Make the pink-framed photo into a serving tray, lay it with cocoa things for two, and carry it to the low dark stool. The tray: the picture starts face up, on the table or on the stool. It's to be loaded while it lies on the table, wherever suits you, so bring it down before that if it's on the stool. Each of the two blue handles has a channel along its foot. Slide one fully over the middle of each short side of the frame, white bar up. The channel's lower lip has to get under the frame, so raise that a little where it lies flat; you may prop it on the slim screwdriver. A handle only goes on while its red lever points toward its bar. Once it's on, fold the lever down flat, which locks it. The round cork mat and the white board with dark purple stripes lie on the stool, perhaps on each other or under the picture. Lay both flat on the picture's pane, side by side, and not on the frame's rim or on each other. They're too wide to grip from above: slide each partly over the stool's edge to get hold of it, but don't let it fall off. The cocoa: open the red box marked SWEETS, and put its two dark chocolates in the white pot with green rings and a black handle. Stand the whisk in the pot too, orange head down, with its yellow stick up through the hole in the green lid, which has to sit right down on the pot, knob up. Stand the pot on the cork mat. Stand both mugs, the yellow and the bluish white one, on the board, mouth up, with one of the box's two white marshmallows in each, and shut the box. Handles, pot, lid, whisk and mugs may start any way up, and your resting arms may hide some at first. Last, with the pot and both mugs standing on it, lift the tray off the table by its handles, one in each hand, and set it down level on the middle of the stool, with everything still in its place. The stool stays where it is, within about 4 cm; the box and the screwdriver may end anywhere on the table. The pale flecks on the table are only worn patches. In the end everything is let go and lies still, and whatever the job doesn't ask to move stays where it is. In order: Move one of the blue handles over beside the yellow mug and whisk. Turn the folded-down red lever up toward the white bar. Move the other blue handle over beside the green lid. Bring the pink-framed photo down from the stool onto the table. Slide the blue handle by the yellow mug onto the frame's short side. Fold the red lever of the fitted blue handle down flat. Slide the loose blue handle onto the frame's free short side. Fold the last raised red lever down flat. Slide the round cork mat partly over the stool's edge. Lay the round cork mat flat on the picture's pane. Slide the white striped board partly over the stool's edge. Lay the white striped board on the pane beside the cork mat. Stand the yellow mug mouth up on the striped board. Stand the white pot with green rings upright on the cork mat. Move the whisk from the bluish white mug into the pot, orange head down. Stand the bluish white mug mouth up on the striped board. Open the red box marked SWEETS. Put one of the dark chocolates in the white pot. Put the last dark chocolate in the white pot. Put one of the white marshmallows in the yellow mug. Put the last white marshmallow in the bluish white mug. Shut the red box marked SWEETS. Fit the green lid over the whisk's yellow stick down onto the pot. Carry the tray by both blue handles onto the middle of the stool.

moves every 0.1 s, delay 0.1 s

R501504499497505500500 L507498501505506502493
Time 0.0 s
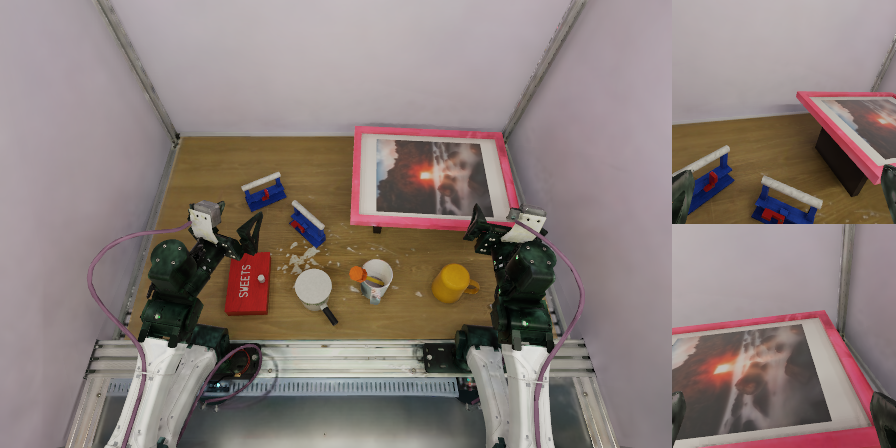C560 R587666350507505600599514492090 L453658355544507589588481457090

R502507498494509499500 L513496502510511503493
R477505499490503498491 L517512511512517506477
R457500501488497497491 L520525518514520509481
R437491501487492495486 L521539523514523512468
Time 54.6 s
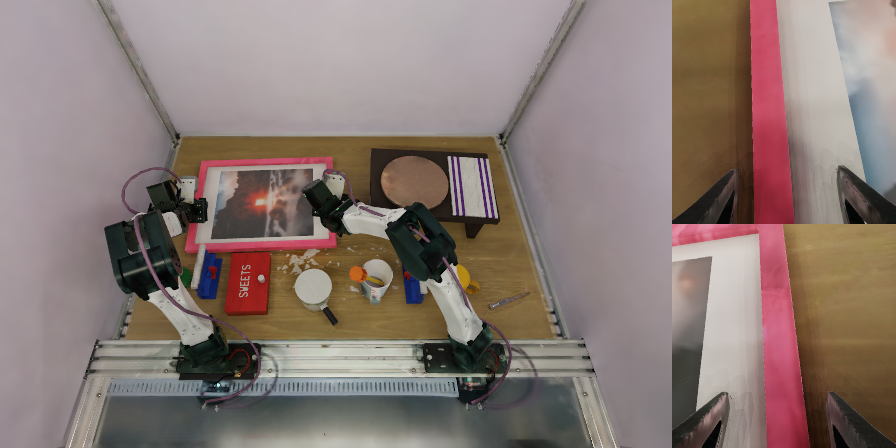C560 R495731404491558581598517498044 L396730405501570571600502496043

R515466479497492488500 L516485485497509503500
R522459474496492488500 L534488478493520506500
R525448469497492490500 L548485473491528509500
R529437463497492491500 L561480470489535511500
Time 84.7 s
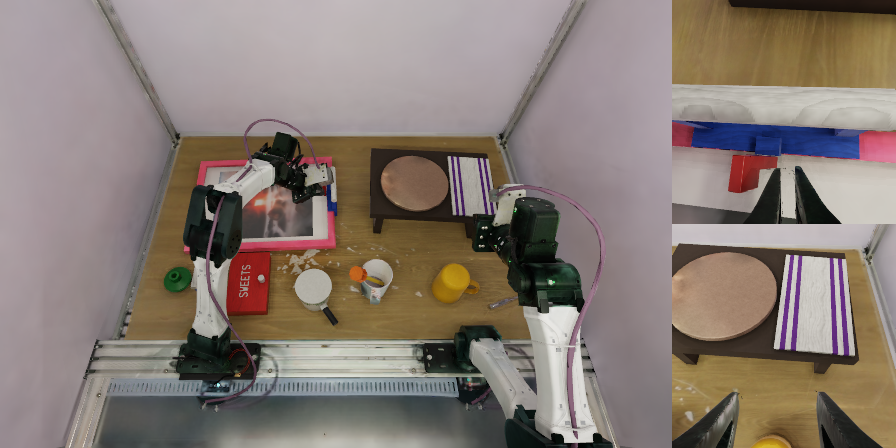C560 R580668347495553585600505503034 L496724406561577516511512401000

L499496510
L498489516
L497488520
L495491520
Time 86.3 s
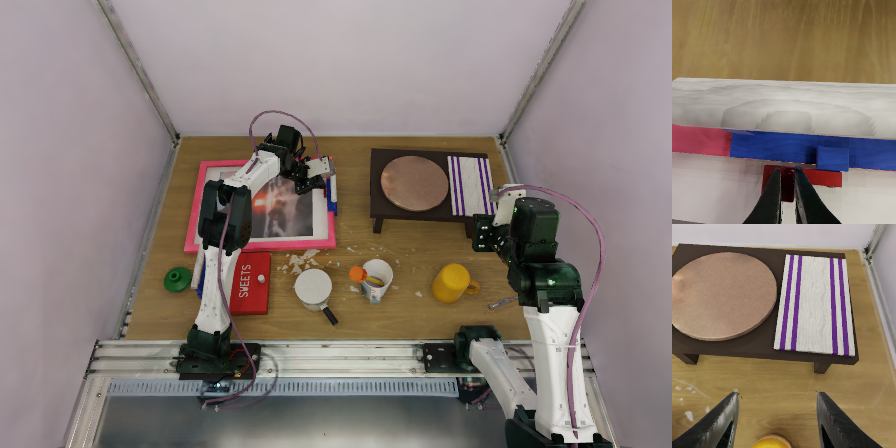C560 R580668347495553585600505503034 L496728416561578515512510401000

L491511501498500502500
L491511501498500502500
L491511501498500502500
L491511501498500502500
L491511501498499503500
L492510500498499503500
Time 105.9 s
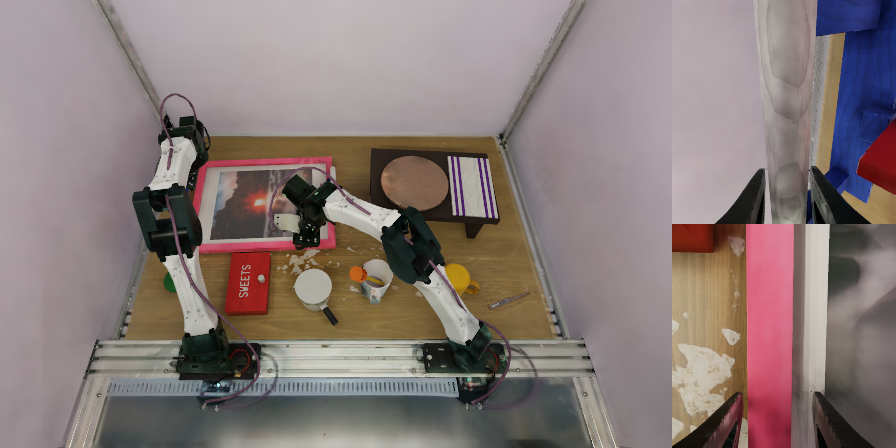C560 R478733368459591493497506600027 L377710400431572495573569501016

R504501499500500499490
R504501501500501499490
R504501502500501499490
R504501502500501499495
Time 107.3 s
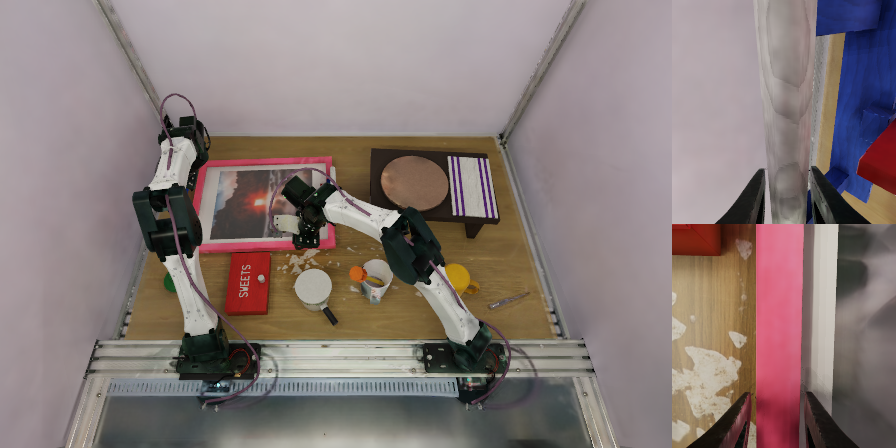C560 R477733367459591493497506600021 L377710400431572495573569501016

R502501499
R502501499
R502501499
R502501500
R503500498498500499490 L499502502499500501490
R504499497497500498490 L497503503497500501490
R503496498496500499490 L495507505
R501493499496500500490 L494512507
R500489501495500501490 L494519508
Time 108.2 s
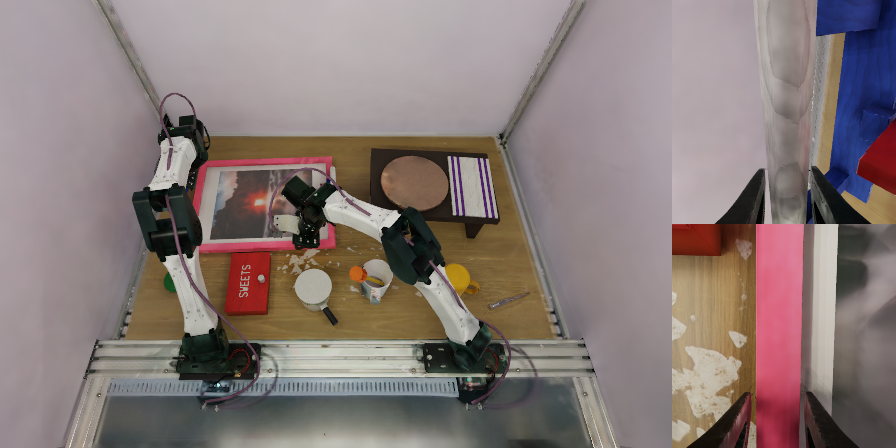C560 R478733367459591493496506600021 L377709400431572495572569502016

R498486503495500502490 L495526506496500501490
R498485505496500502490 L495530505495500501490
R497485505496500503490 L495533503495500501490
R496486504497501504490 L496532501494500500490
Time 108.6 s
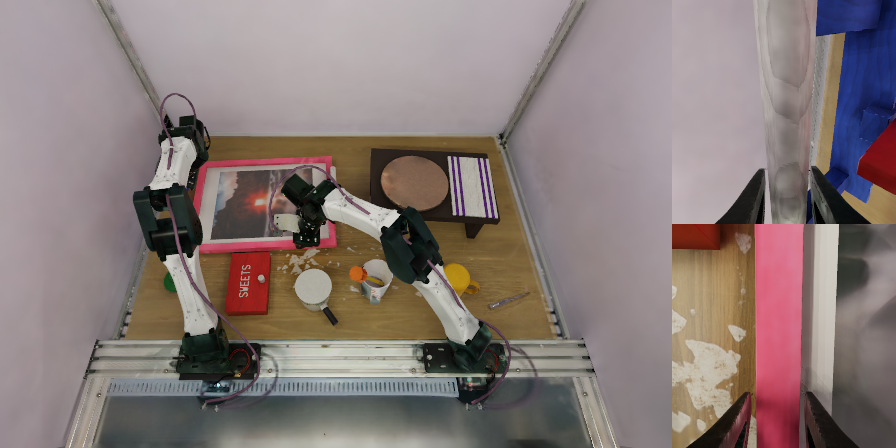C560 R478733368461592491496508600021 L377711401431572495572569502016

R496486503497501504490 L496530501494500500490
R495487503497501505490 L496524502495500501490
R495487503497501505490 L496522502495500501490
R495487502497501505490 L496521501495500501490
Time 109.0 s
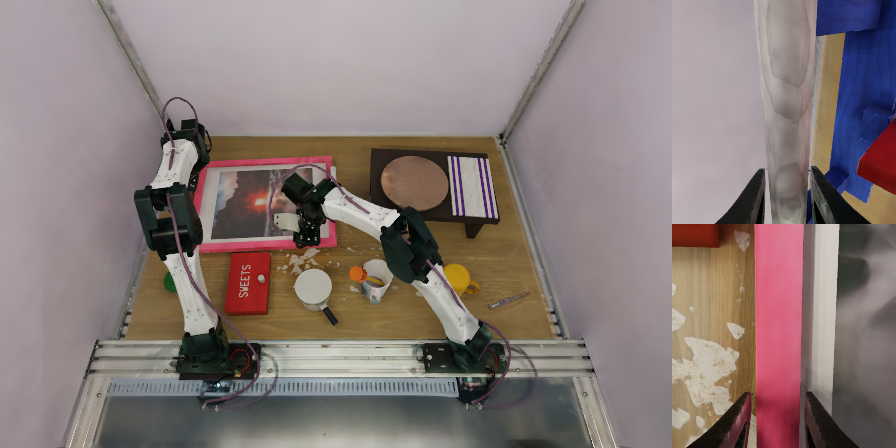C560 R478732368462592491496508600021 L377713401431572495573569502016

R495488502498501505490 L496521501495500501490
R495489502498501504490 L496520501495500501490
R495491502499501504490 L496520500495500501490
R495492502499501504490 L496518500495500501490
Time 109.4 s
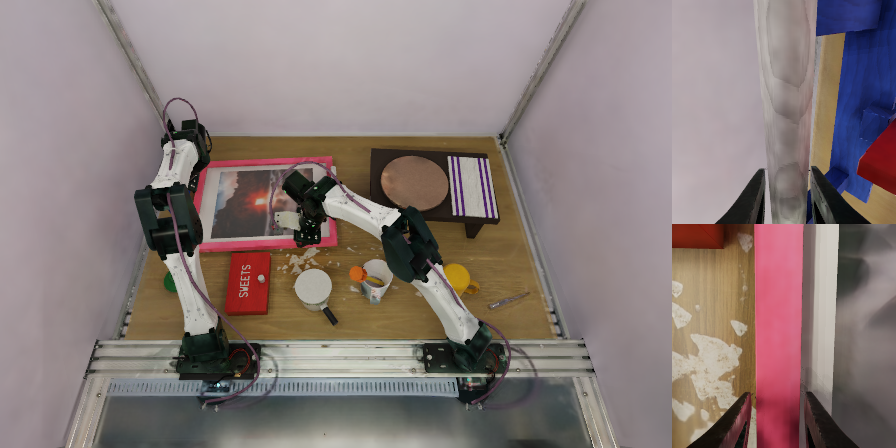C560 R479731368461591489496510599021 L377715401431572494573569501016

R495495501500501503490 L497512499497500501490
R495496501500501503490 L497502500
R495496501500501503490 L499496500
R495496501500501503490 L499494501
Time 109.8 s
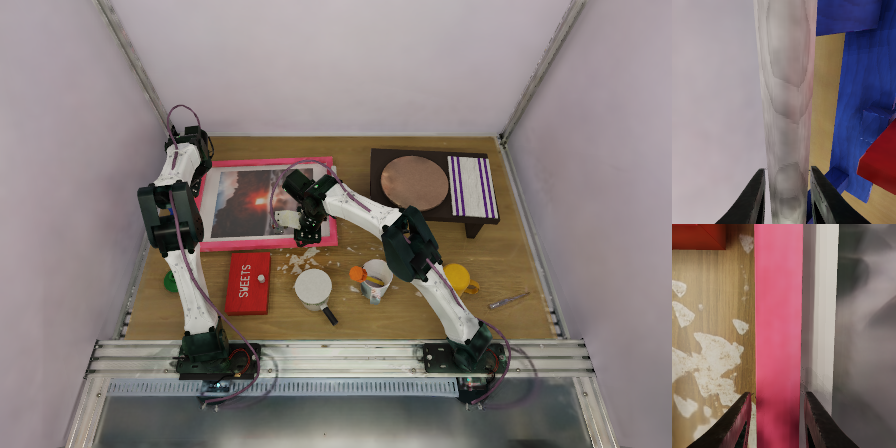C560 R479731368461591488496511599021 L376720401431572491572569499016

R495496501500501503490 L500495500
R495496501 L500496500
R496496501 L501496500
R496496500 L501496500
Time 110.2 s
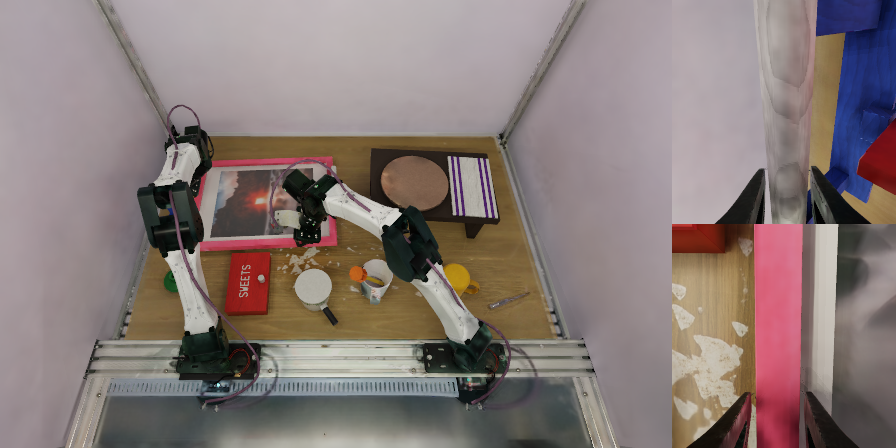C560 R478731368460591488497511599021 L376720401431572491572569499016

R497497500 L501496500
R497497500 L500496500
R498497500 L501496500
R499498500 L501496500
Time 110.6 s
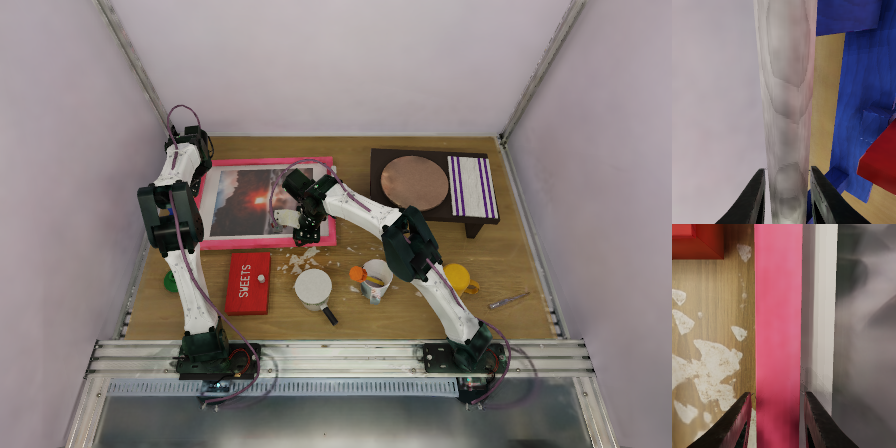C560 R478730368459591488497511599021 L376720401431572491572569499016

R499498500 L500496500
R499498500 L500496500
R499498500 L500496500
L500497500
R499498500 L501497500
R500498500 L501497500
L500497500
L500498500
hold
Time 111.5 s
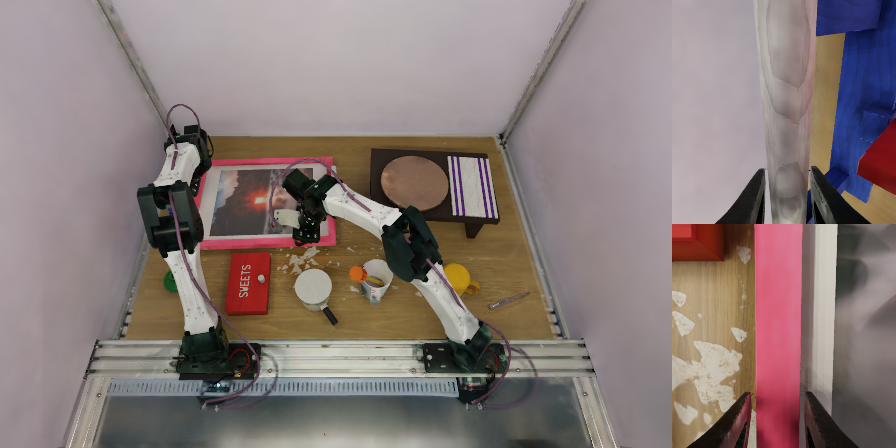C560 R478730368459590488497512599021 L376719401431572492572570499016

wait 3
L501502501
L502502503501501499490
L505505504
L507507505502502499490
L510509505502502499490
L511511503501502498490
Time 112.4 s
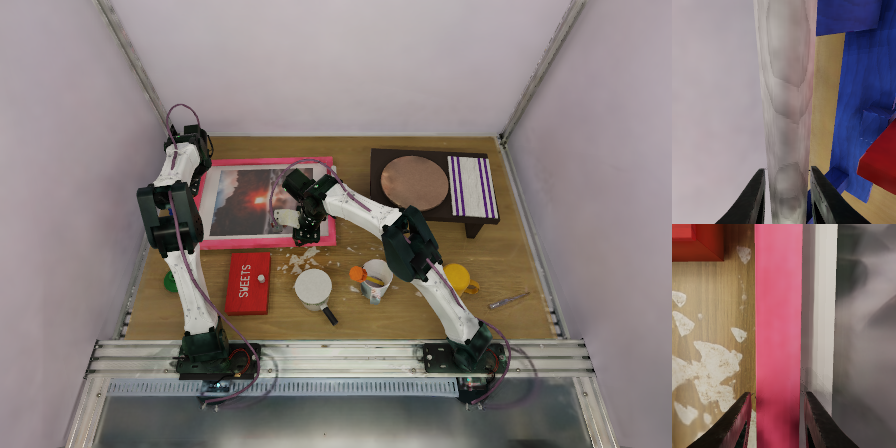C560 R478730368459590488497512599021 L376719401431572492572570499016

L514508505
L518505506502502499490
L519504506502502499490
L519504505
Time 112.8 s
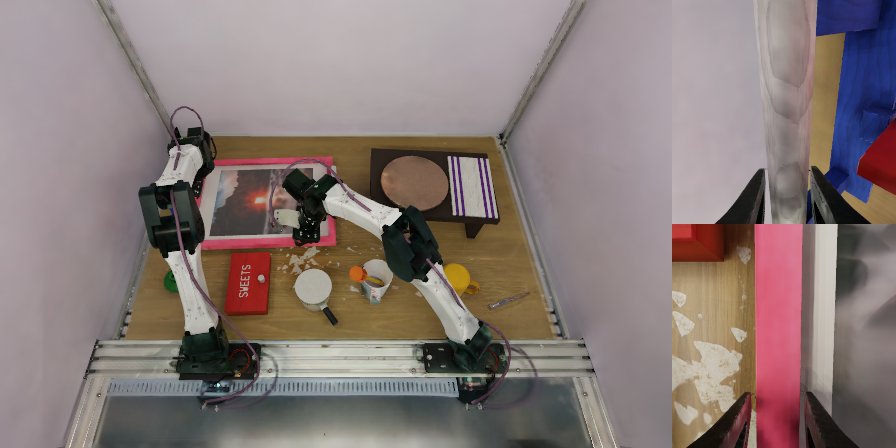C560 R478730368459590488497512599021 L378721401431572493572569498016

R501499498500499500490 L515504503
R502498497498499499490 L513504502
R501496498 L511504502
R500493499 L511504502
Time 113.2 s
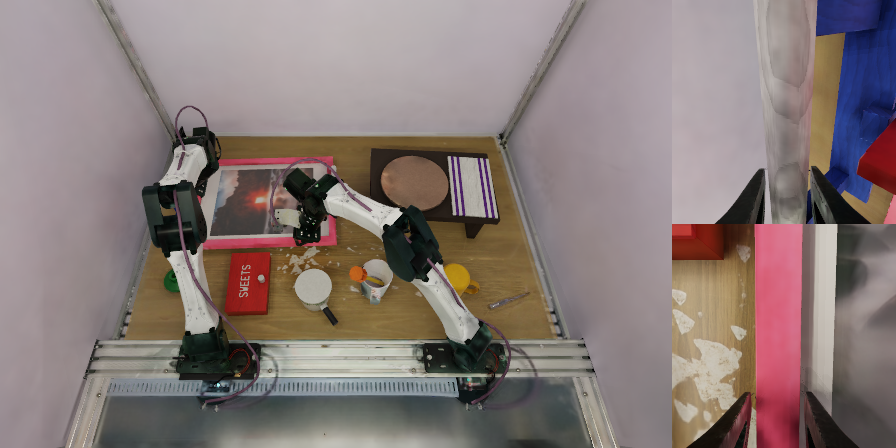C560 R478730368459590488497512599021 L380721402430571494572570498016

R499492499 L510504502
R497494500499500500490 L509504502
R496498502 L508504502
R496500503 L507504501
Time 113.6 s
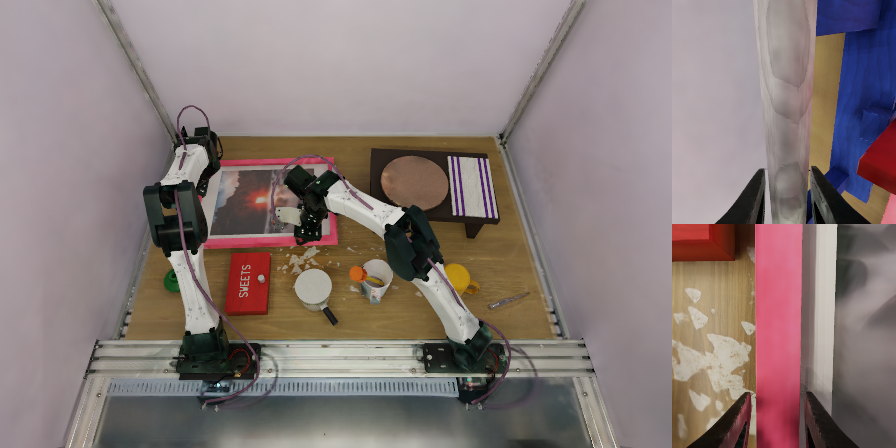C560 R479728368459590485497515599021 L381721403430571494572570498016

R494500504 L507504501
R493500506503500501490 L505504500
R493503505504500501490 L503504500
R493506506505500501490 L502503500
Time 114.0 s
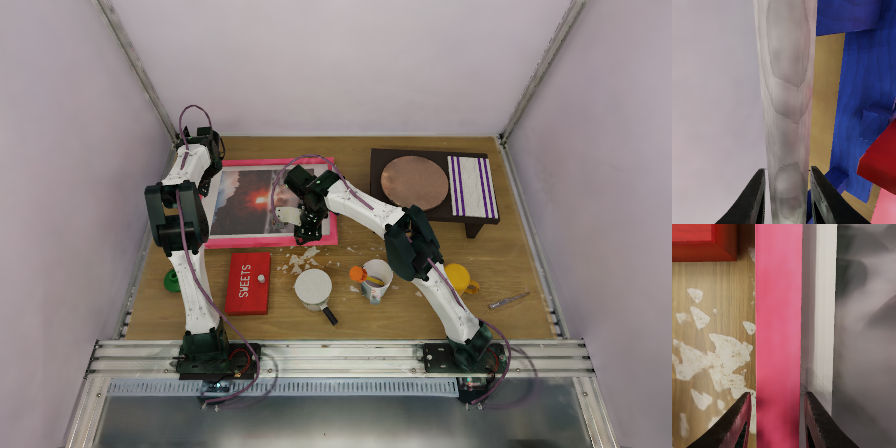C560 R479727368459590485497515599021 L382721403430571495572570499016

R494509505506500500490 L502503500
R495512504506500500490 L502503500
R496510502505500499490 L500502500
R497510502505500499490
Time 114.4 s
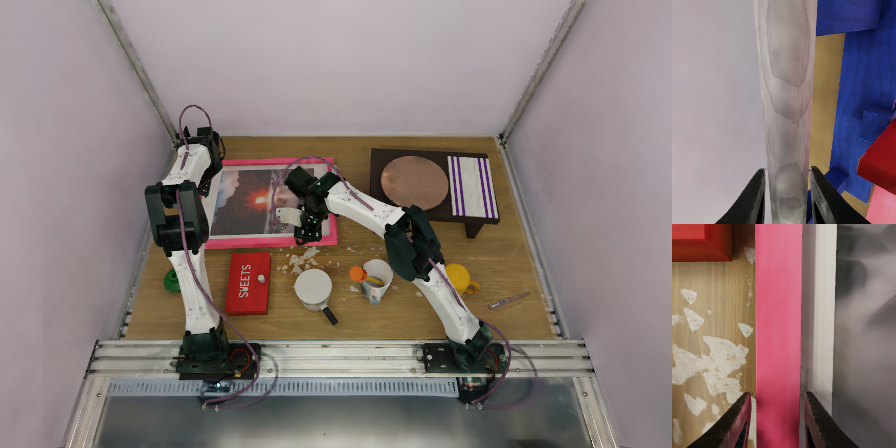C560 R479729368457589486497514599021 L383721403431572495573569499016

R497508503504500498490 L501501501
R497508503504500498490 L502501501500500500490
R497507503504500498490 L506501501500501499490
R497507503504500498490 L509502501
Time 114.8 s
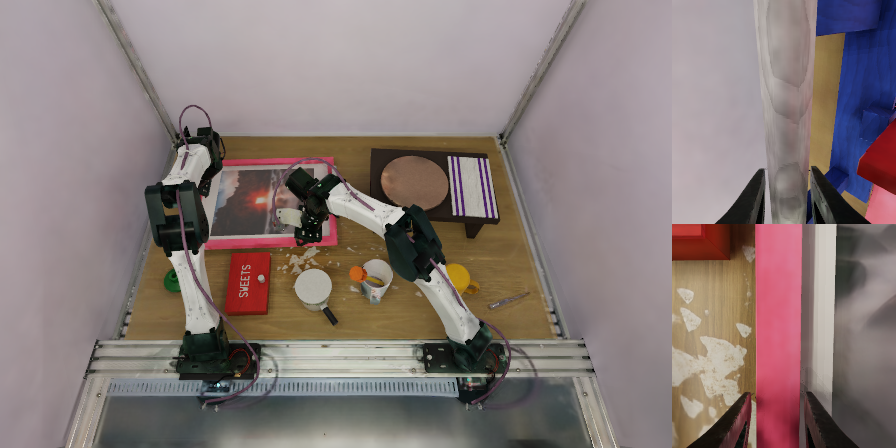C560 R479729368457589487497513599021 L383721403432573495573569499016

R497506503504500498490 L512502501500501498490
R497507503504500498490 L516502501501502498490
R497506503504500498490 L519502501501502497490
R498506503503500498490 L522502501501502497490
R497505503503500498490 L521501502501503496490
R497505502503500498490 L521501502500503495490
R496504502503500499490 L521501502500503495490
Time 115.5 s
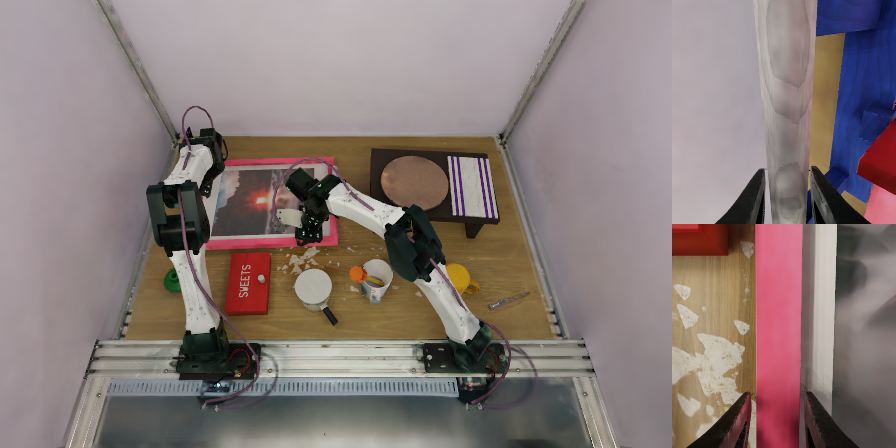C560 R479730368458590488497512599021 L384721403430571495571570500016

R496504502 L520501501500503495490
R495503504503500500490 L519501502501503495490
R494503505504500501490 L519501503502503495490
R494504506504500502490 L519501502502503495490
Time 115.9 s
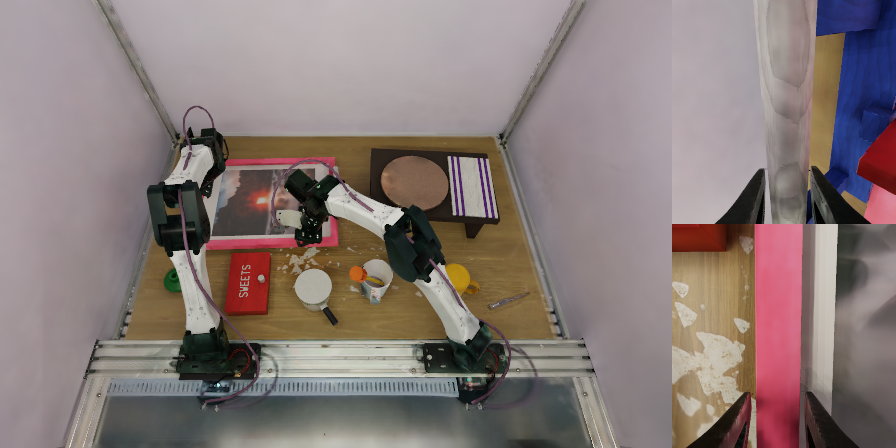C560 R479730368460591489498511599021 L384721403430571495571570500016

R493506506505500503490 L518500501503503495490
R493506505505500503490 L516500499503502495490
R493506503505499503490 L516501498503502495490
R495502501502499504490 L513501499503502495490
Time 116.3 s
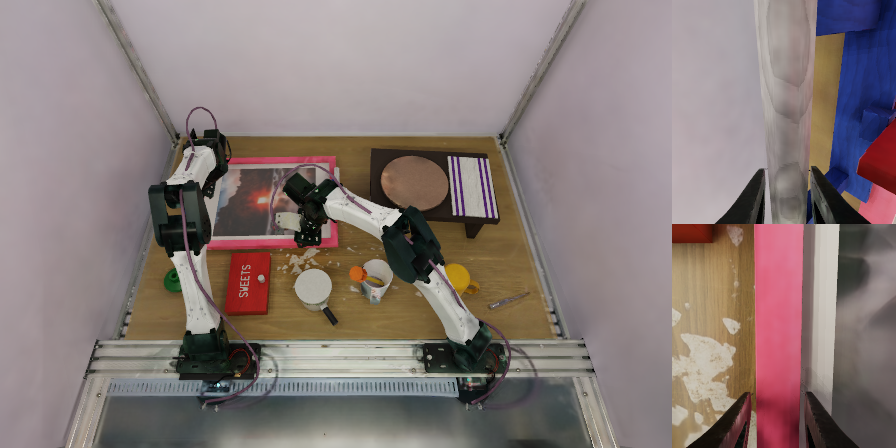C560 R479733368461592493499507600021 L386722403430572497572570500016

R498500500501498503490 L506501499502501496490
R499500499500498503490 L503501499502500496490
R499499499500498503490 L502501499501500496490
R499499499500498503490 L502501499501500496490
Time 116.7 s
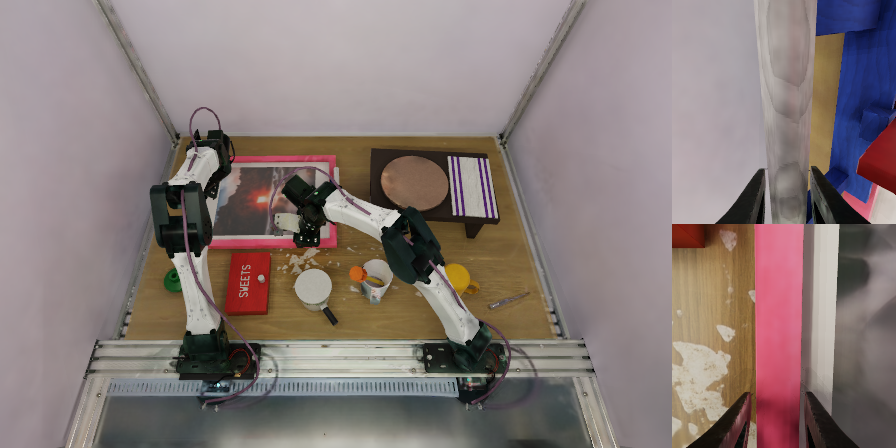C560 R478733369461592495500505600021 L388722403431572498572569500016

R499499499499498503490 L502501499501500496490
R499499499499498503490 L502501499501500497490
R499499499499498503490 L501501500
R499499499499498502490
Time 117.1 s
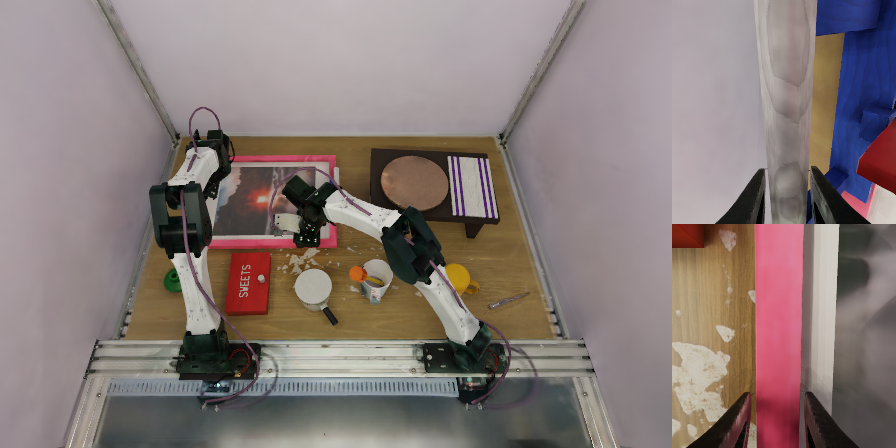C560 R478734369460592496500504600021 L389722403431573499573569501016

R499499499499498502490 L502501500
R499498499499498502490 L502501500
R499499499498498502490 L502501500
R499499499499498502490 L502502500
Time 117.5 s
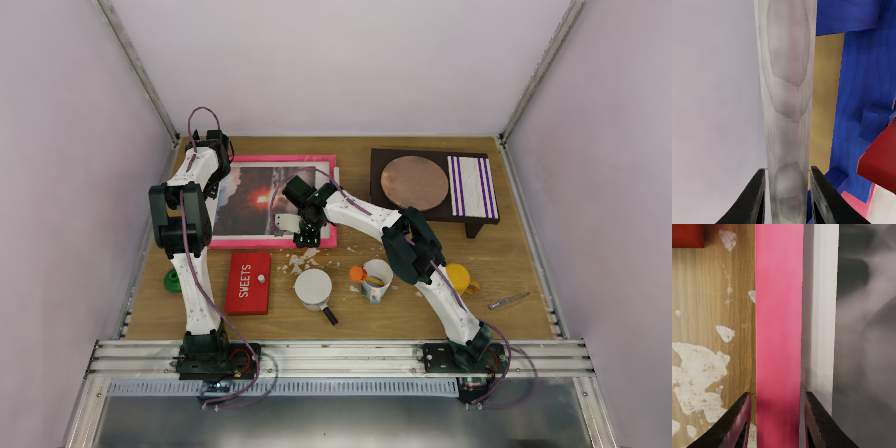C560 R478734369460592496499504600021 L388722402432573499573568501016

R499499499499498502490 L502501500
L502501500
L502501500
L502502500
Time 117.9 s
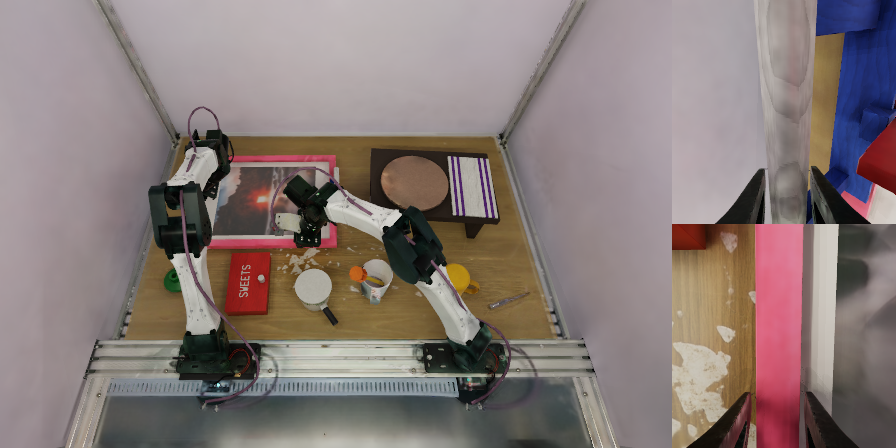C560 R478734369459591495499505600021 L388722402432573499573568501016

L502501500
L502501500
L503500500
L504498500
L504498500
L504498500
L505498499
L506499499
L508499499500499499490
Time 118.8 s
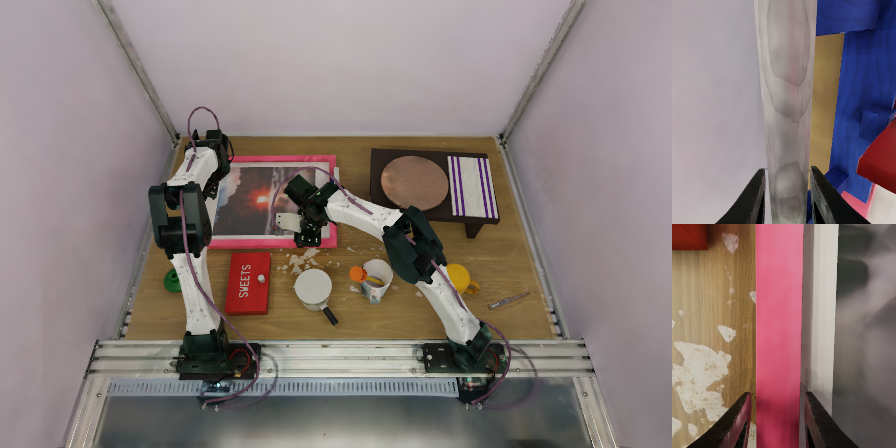C560 R478733369458591494499506600021 L388722402432573499573568501016

L510499499
L512498500
L514498502
R498500499 L515498503500499499490
